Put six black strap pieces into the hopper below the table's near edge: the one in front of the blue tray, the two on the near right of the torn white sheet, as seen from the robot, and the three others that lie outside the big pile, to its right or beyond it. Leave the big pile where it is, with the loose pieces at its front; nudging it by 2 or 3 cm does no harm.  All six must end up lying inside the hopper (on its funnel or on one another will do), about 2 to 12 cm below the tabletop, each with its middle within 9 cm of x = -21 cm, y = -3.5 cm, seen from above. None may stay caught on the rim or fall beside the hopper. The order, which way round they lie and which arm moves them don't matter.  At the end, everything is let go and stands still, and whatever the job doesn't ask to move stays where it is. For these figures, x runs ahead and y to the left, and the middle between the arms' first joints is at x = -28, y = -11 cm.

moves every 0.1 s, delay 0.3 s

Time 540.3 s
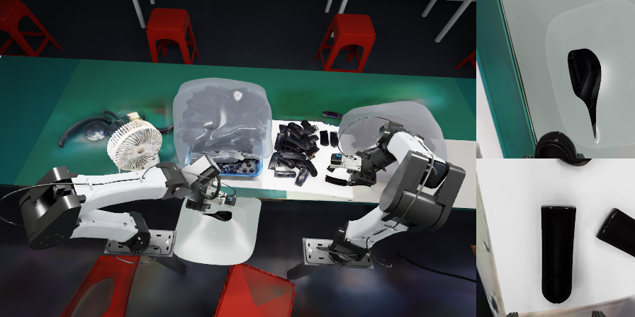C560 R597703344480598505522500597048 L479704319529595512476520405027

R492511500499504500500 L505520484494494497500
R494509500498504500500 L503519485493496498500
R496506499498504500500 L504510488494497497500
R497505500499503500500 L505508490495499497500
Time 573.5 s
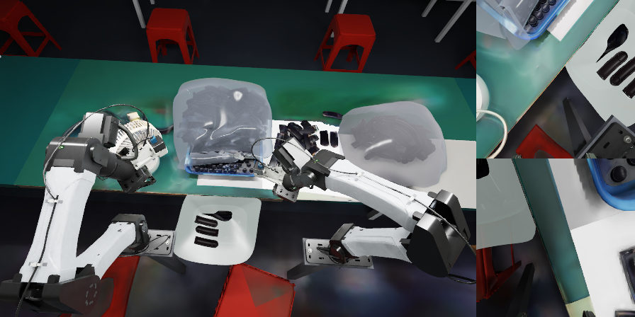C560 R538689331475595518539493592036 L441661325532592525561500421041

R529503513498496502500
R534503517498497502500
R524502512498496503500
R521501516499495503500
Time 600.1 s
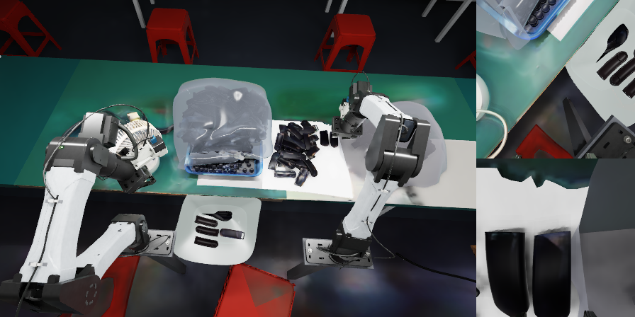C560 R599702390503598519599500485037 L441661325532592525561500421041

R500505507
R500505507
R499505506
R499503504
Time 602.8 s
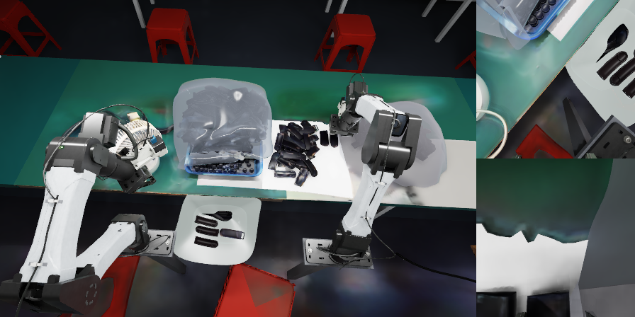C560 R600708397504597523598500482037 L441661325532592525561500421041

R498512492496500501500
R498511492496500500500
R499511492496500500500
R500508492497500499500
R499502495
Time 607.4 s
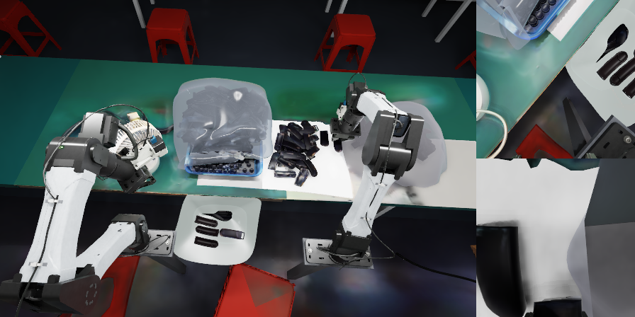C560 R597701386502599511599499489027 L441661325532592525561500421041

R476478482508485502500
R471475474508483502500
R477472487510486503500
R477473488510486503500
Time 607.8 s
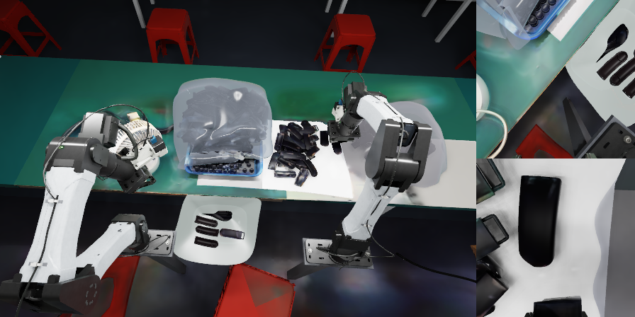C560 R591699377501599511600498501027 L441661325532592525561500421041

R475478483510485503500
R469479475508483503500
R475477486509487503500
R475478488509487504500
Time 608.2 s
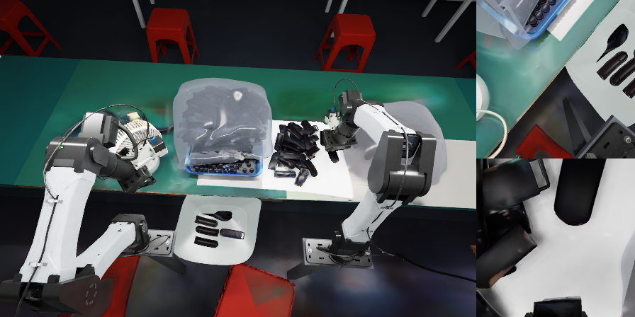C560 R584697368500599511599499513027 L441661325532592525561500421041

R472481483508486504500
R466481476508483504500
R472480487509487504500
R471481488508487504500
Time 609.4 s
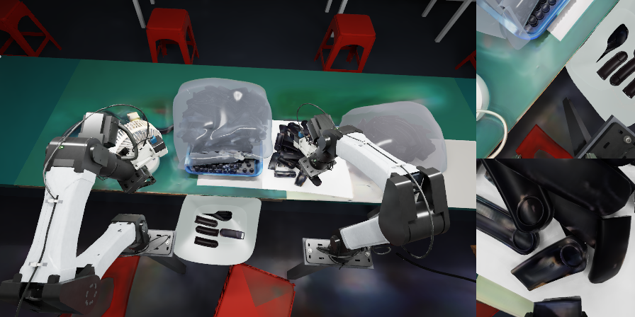C560 R558696344494599511585499553027 L441661325532592525561500421041

R461487496506491506500
R453488495506488506500
R464488499505492505500
R463488501505492505500
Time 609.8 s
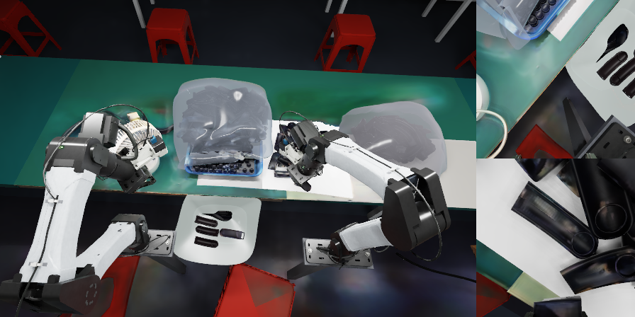C560 R549696341492599511579500561027 L441661325532592525561500421041

R456486504506491506500
R447485503506489507500
R458483506506492507500
R458483503506492507500
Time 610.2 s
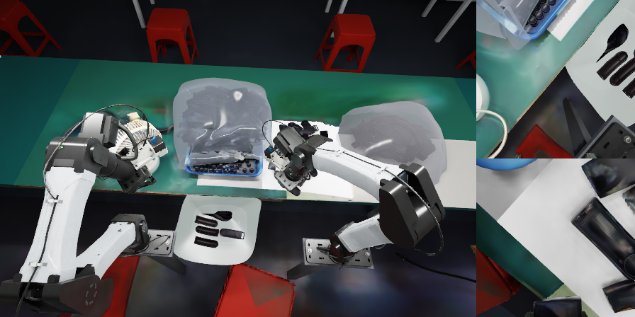C560 R537699336491599509570500571027 L441661325532592525561500421041

R454483499505491507500
R447484494505488507500
R458483498505492508500
R459484494505491508500
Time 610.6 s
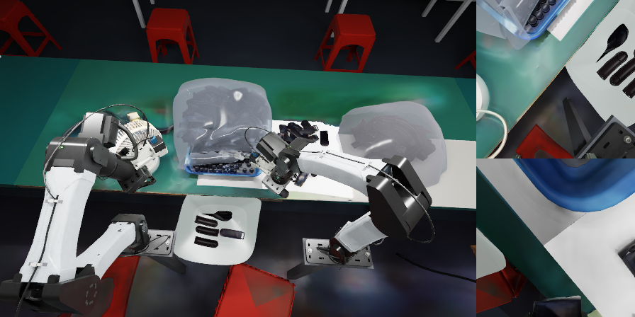C560 R527700333491599507562500579027 L441661325532592525561500421041

R457484490505490508500
R450485483504488508500
R460484490504492508500
R461485489504492508500
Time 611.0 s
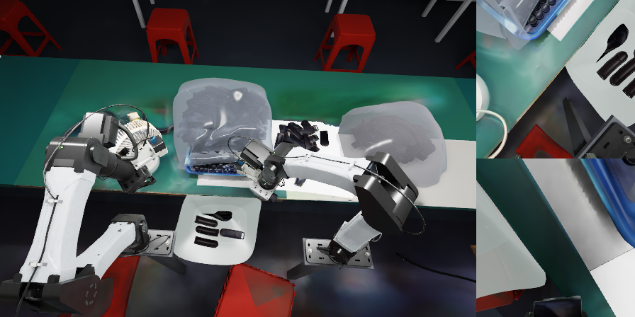C560 R519701329490599507554500584027 L441661325532592525561500421041

R460486484503490508500
R454487477503488509500
R462485485503491509500
R463491486502491509500
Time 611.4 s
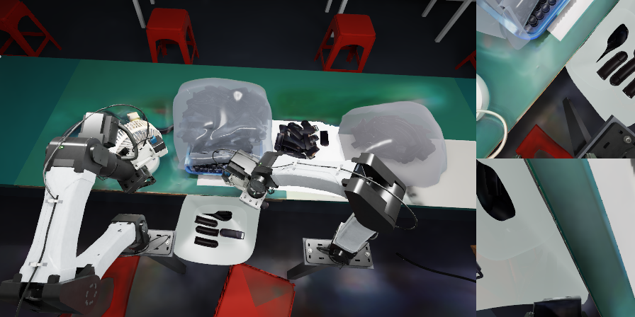C560 R510703321489599506542499591027 L441661325532592525561500421041

R461498485502490509500
R457504479502487508500
R466497484501490507500
R469501491501490507500
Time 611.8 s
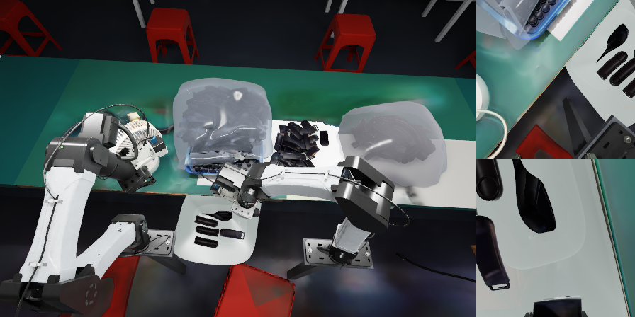C560 R503706316487599505534499594027 L441661325532592525561500421041

R469504496501490509500
R470509495501488508500
R476507493500488507500
R481501494500490506500
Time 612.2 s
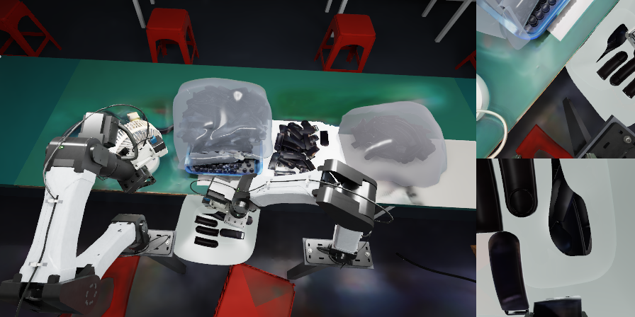C560 R498713312487599505526499597027 L441661325532592525561500421041

R484500495500492506500
R486501495499493505500
R488502494499494504500
R489501494499494504500
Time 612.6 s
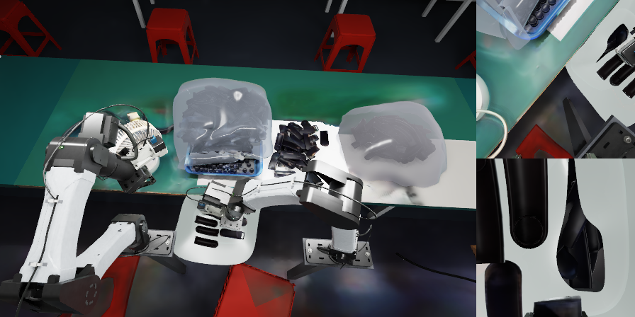C560 R494718312485599505519498598027 L441661325532592525561500421041

R487499495499495505500
R487499495499495505500
R487499495499495505500
R488498495499495505500
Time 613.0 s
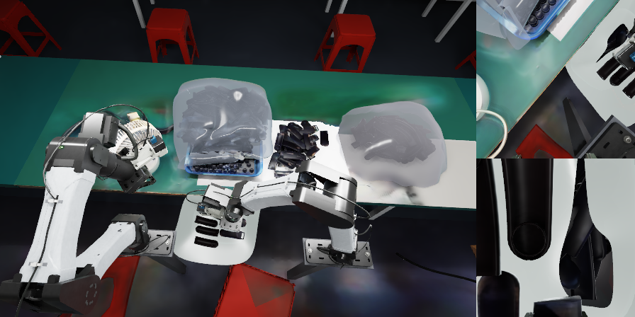C560 R494722311485599505517498599027 L441661325532592525561500421041

R489496495498496505500
R489495495498496504500
R489495494498496504500
R489495495498496504500
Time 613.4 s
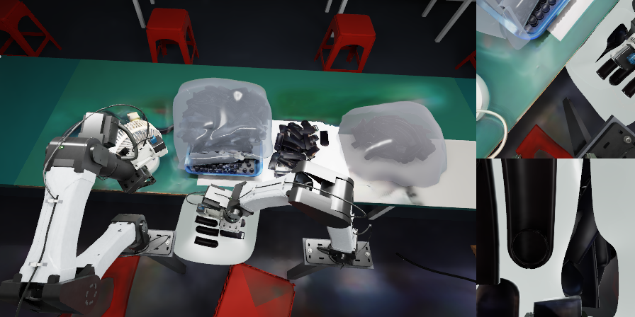C560 R494724311484599505516498599027 L441661325532592525561500421041

R489495495498496504500
R489494495498496504500
R489494495498497504500
R490494496499498504500
R492494498500499503500
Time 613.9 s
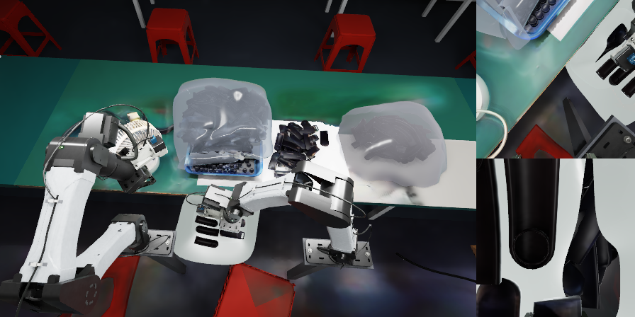C560 R493724311484599504515499599027 L441661325532592525561500421041

R494495500
R495495502
R495495503
R495495503
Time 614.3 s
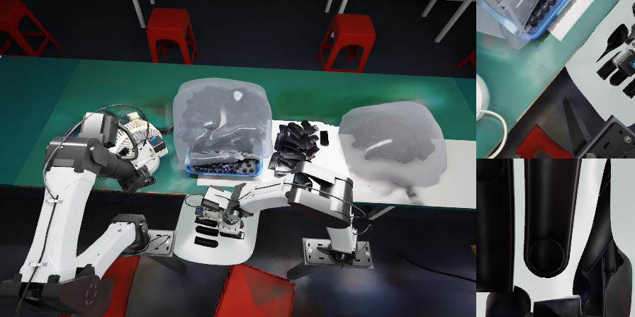C560 R492724309482598502513500599027 L441661325532592525561500421041

R497496502
R499497502
R500498502
R500498501
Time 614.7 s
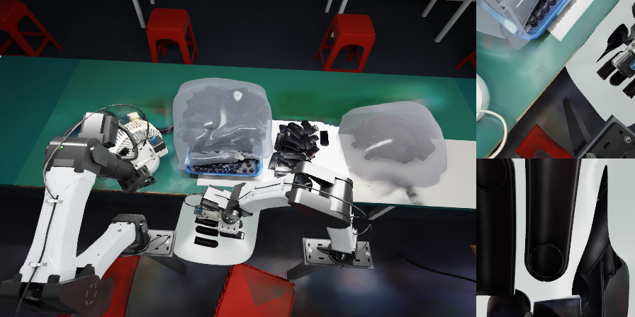C560 R491723310481598502513500599027 L441661325532592525561500421041

R500498501
R500498501
R500498501
R499498501
R499498500
R499498500
R499498500
R499498501
R499498501500500501514
R500498500500500501511
R500498500500500501506
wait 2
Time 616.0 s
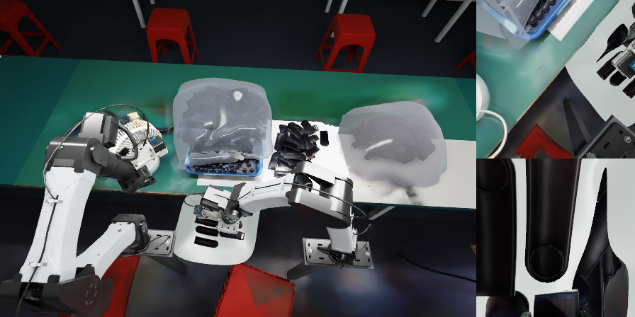C560 R491723310481598503513500599039 L441661325532592525561500421041

hold
R503487500
R504472500
R509454503499508500500
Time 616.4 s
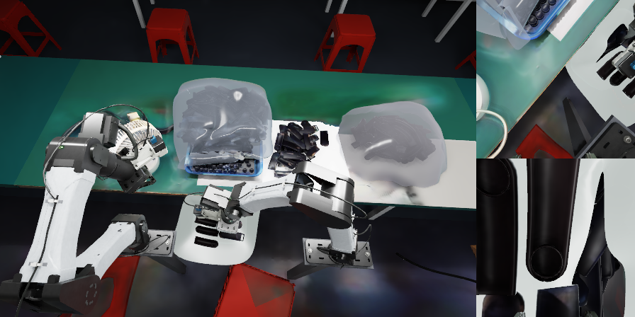C560 R491722310480598503513500599039 L441661325532592525561500421041

R509442507500515502500
R520444515500521503500
R531450522499524502500
R539469527499524500500
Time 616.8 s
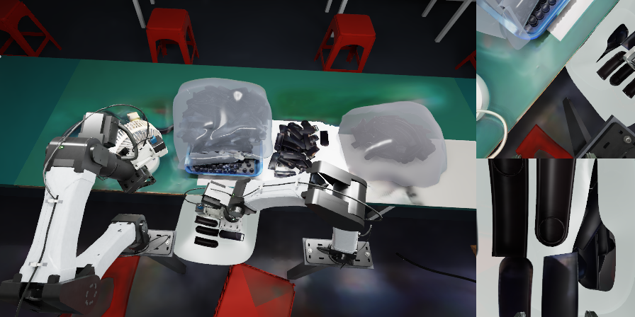C560 R495710309483598502516501599039 L441661325532592525561500421041

R542485526499522499500
R545497521498520497500
R538506512497514495500
R537506512497514495500
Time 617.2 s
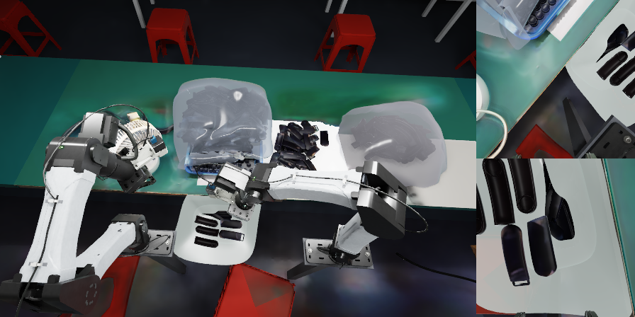C560 R503693315477597507537502593039 L441661325532592525561500421041

R541507514497514495500
R548506517497516495500
R536506512497512496500
R535506511497512496500
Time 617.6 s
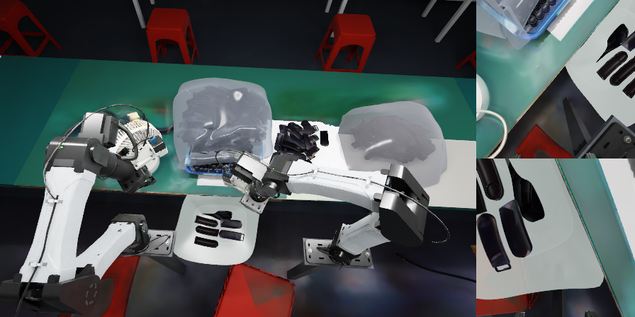C560 R515692320480597509550502587039 L441661325532592525561500421041

R540507512496513496500
R547507514496515496500
R535507509496510497500
R534507509496509497500
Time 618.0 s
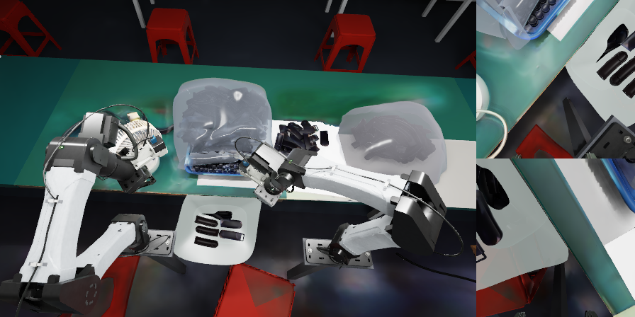C560 R527690326482598512564502577039 L441661325532592525561500421041

R538507511495510496500
R544506514495512496500
R531507508495508497500
R529507508495508498500
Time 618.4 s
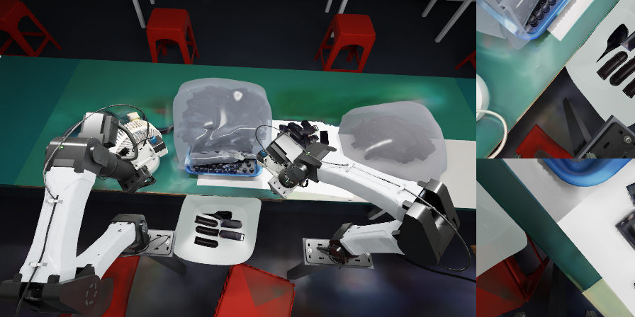C560 R539689332484598515574502567039 L441661325532592525561500421041

R532506511494509499500
R538504517494512499500
R526504511495507499500
R523502515496507500500
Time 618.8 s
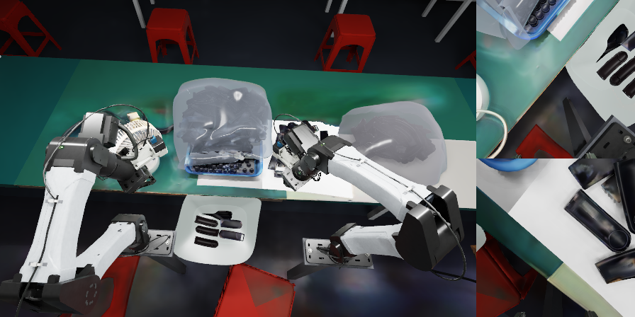C560 R547688337487598515581502559039 L441661325532592525561500421041

R524500522496509500500
R530499528496512500500
R521501519496508500500
R520501520495508500500
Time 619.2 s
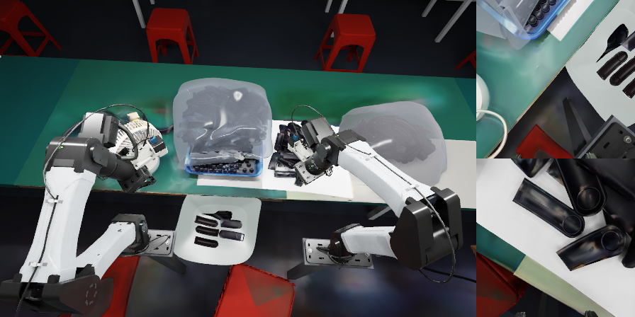C560 R558688342489598515588502548039 L441661325532592525561500421041

R522501524495509501500
R527500532495512501500
R519502521496509501500
R518502522496509501500
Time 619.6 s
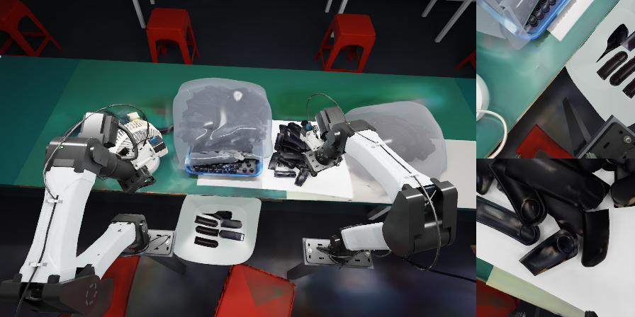C560 R567686351492598516593502536039 L441661325532592525561500421041

R520502526495511501500
R525501534495514501500
R519504524495510501500
R519505524496511501500
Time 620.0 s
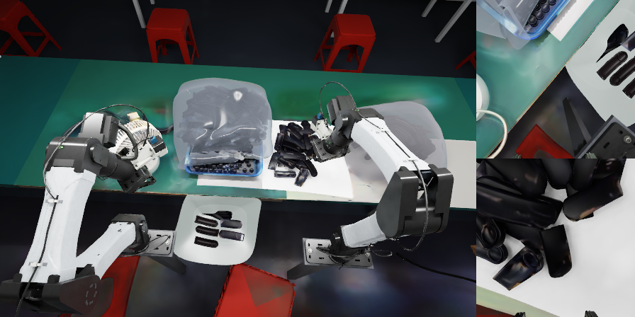C560 R573684359493598516596502527039 L441661325532592525561500421041

R522504527495513501500
R526504534495516501500
R520507523495513501500
R518515523496514501500
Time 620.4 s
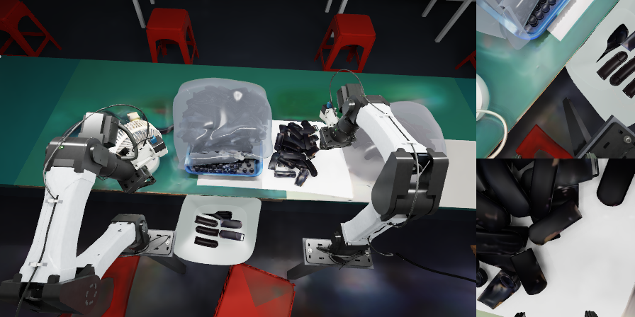C560 R579683368494599516598503518039 L441661325532592525561500421041

R517520525495515501500
R519524529495516501500
R517523524495514501500
R513523518496511500500
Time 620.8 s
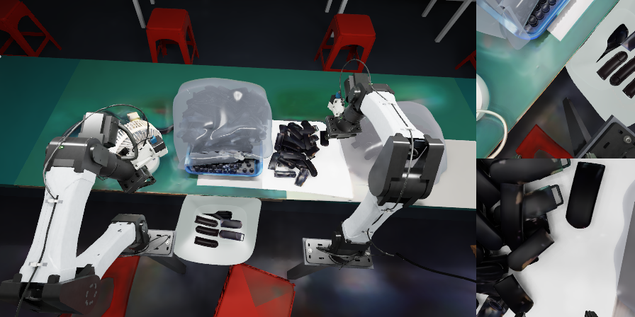C560 R585683377495599516600504506039 L441661325532592525561500421041

R510522515497509500500
R508523512497507500500
R508523509497506500500
R508521508497505500500
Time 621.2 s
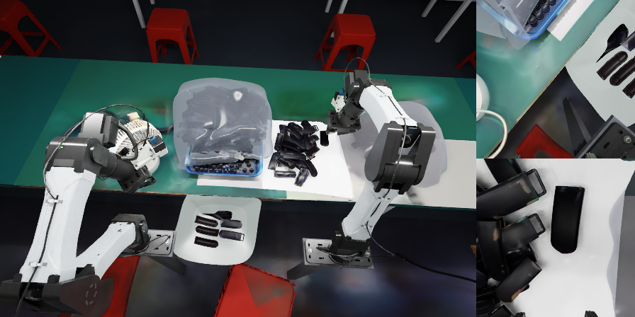C560 R587687383496599515600505497039 L441661325532592525561500421041

R508520507496505500500
R508520506496505500500
R508520507497505500500
R508519506497505499500
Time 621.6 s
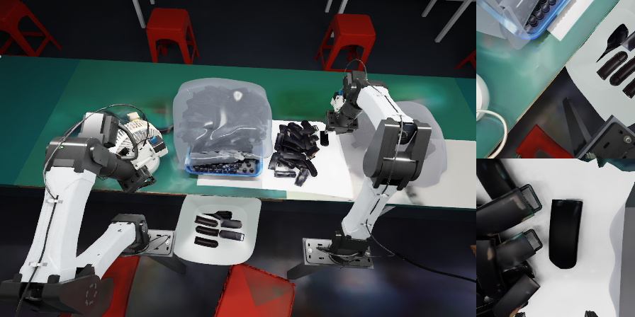C560 R588691385496599515600505495039 L441661325532592525561500421041

R507517504497504499500
R507515503496504499500
R507514502497504500500
R507514502497503500500
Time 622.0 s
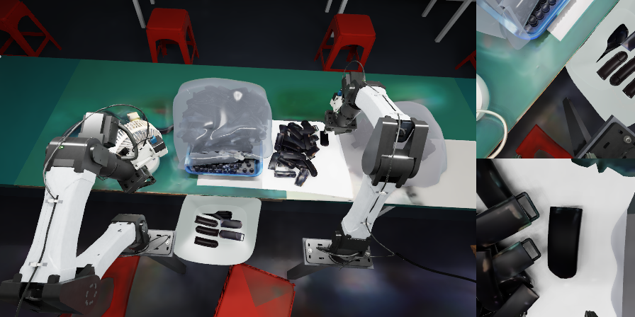C560 R588693387496599515600505493039 L441661325532592525561500421041

R506514500496503500500
R506514500496503500500
R506511500497503500500
R505506500
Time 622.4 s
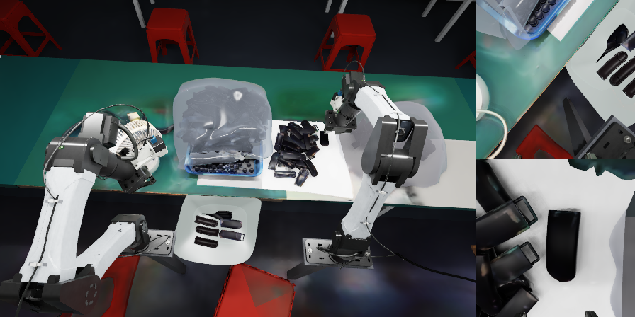C560 R588693387496599515600505493039 L441661325532592525561500421041

R503501501
hold
hold
hold
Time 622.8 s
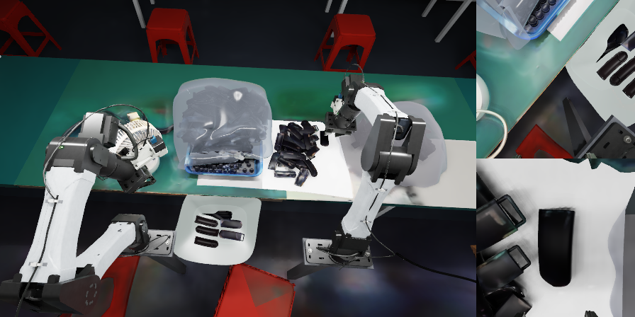C560 R590696387496599512599505490039 L441661325532592525561500421041

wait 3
R498508502502500499500
R497517504503500498500
R496527503503500497500
R496534496499500497500
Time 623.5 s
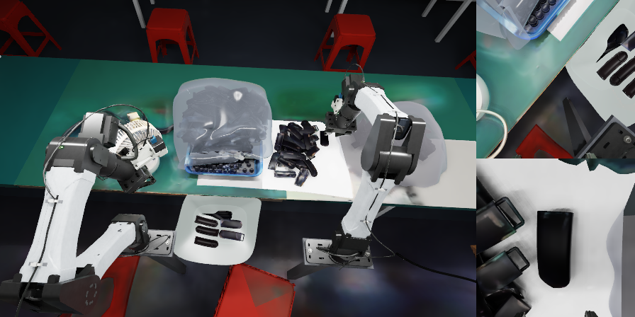C560 R590696390497599516599504490039 L441661325532592525561500421041

R495531493498500497500
R493527493497499498500
R492522495497499498500
R492520496497499499500
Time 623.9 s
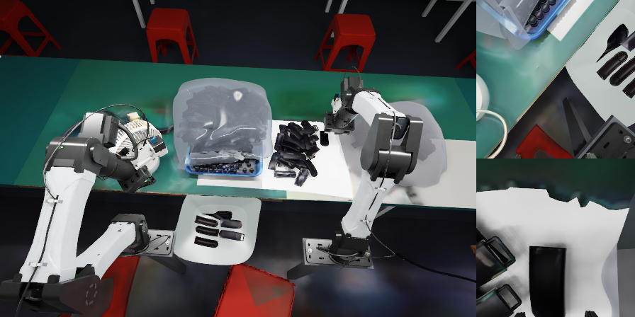C560 R592703394501598522599502488039 L441661325532592525561500421041

R493519495497499499500
R493515494497498500500
R493514494497498500500
R492515495497498500500
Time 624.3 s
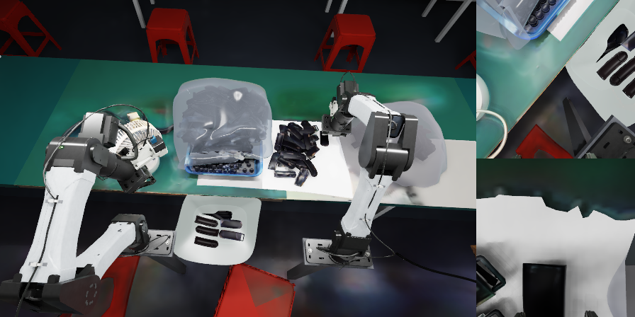C560 R592706395502597522599500487039 L441661325532592525561500421041

R492515497497498500500
R493513497497498500500
R493510497498498500500
R492509497498498500500
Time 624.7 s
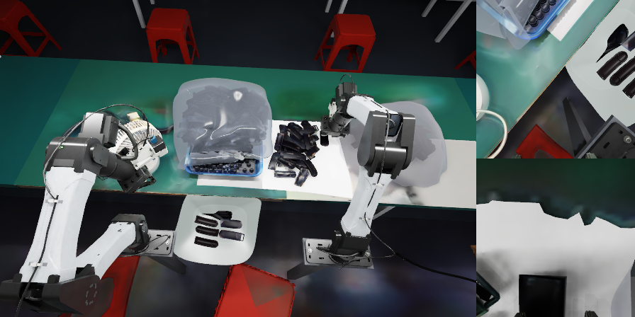C560 R592709396502598521599500487039 L441661325532592525561500421041

R492510497498498500500
R493509497498498500500
R492510497497498500500
R493509497498498500500
R493509496
R495509495497499500500
R497508493497499500500
R500505494
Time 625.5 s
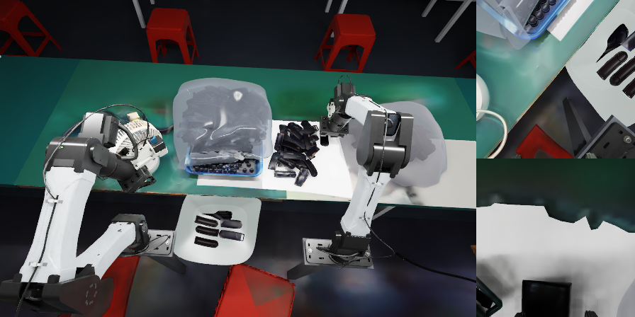C560 R591709396503597522599500488039 L441661325532592525561500421041

R500503494
R500503494
R500503494
R500503494
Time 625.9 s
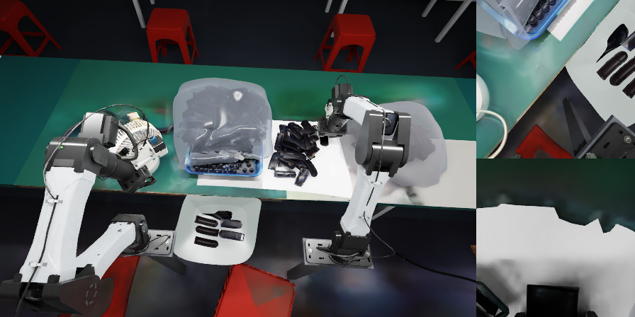C560 R590711396502598521599500489039 L441661325532592525561500421041

R500503494
R500503494
R500503495
R500503495
R500503495
R500503495
R500503495
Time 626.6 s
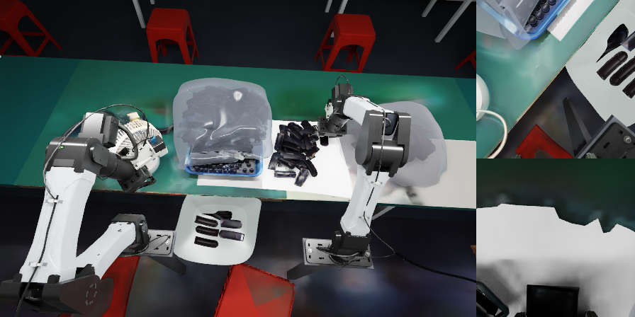C560 R590711396502598521599500489039 L441661325532592525561500421041

R500503495
R500503495498500500495
R500503495498500500495
R501503495498500500490
R501503495498500500490
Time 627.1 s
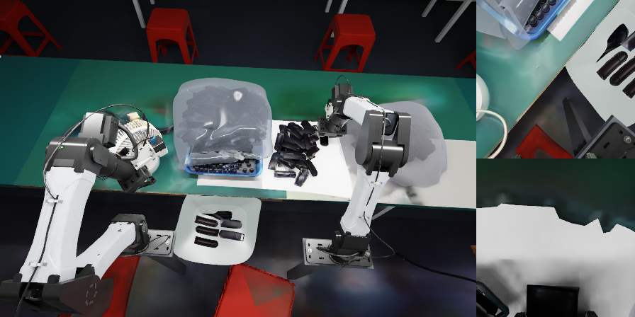C560 R590711396502598521599500489036 L441661325532592525561500421041

R501503496499500500490
R501503496499500500490
R501503495498500500495
R501503495498500500495
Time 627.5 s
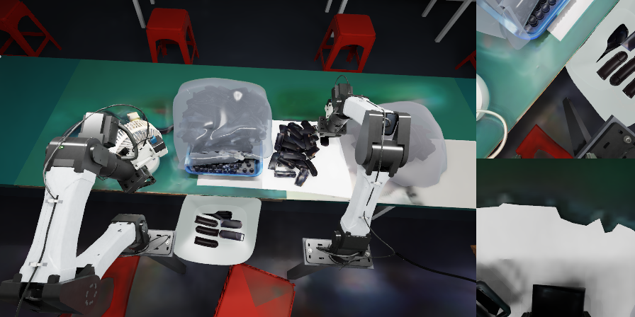C560 R590711396502598521599500489030 L441661325532592525561500421041

R501503496498500500495
R501503496499500500505
R501502497
R501503496
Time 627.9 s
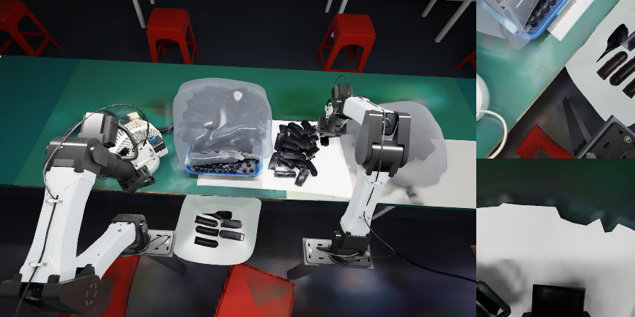C560 R590711396502598521599500489030 L441661325532592525561500421041

R501503495
R501503495
R501503495
R501503495
R501503495
R501503495
R501503495
R501503495
R501503495
R501488496
R501472498
R497452493499495500500
R493433495504491500500
R488432496511487501500
R483434497517485501500
R480446487516484502500
R484463489511488502500
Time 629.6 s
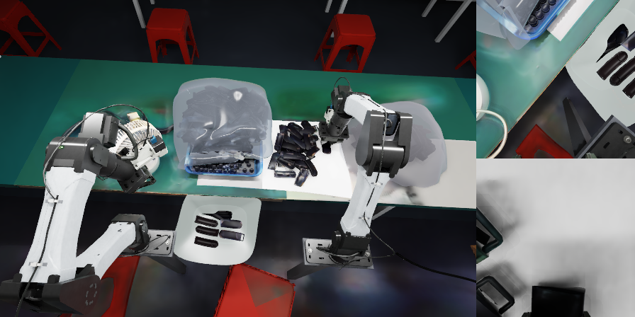C560 R588703385501600507600499496030 L441661325532592525561500421041

R483472487510488502500
R482474483510487502500
R478472476510486503500
R482469488512488503500
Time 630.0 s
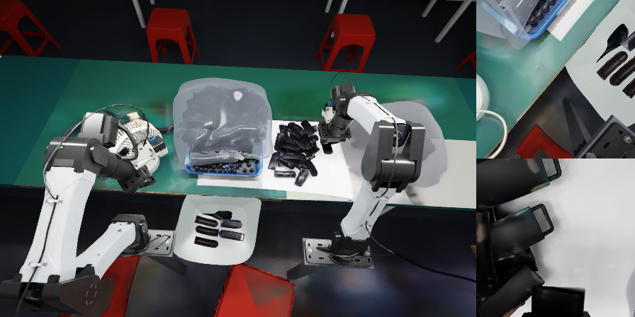C560 R583699375500600510600499508030 L441661325532592525561500421041

R481471489512488503500
R479475485511487503500
R476476477510486503500
R480475488511489504500
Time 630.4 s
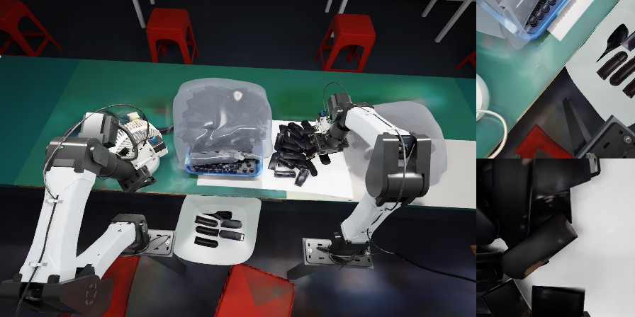C560 R578697367499599511598499518030 L441661325532592525561500421041

R478476490511489504500
R474479487510488504500
R468480481509486504500
R475479490510490504500
